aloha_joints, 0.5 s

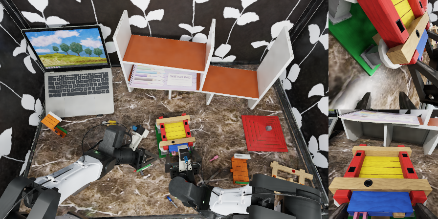R joints 70 103 29 43 59 26, 253 -30 82, 96 11 -26, 12 -99 1, 86. L joints -24 87 32 0 42 -12, 242 77 65, 13 -79 -59, -48 -58 66, 38. Camera 22 40 818, 49 -2 -87, -3 -100 1
[-0.412, 1.523, 0.563, 0.001, 0.736, -0.202, 0.39, 1.225, 1.793, 0.509, 0.751, 1.033, 0.461, 0.90]

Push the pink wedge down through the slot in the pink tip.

[-0.412, 1.523, 0.563, 0.001, 0.736, -0.202, 0.40, 1.244, 1.552, 0.612, 0.051, 0.956, 0.812, 0.90]
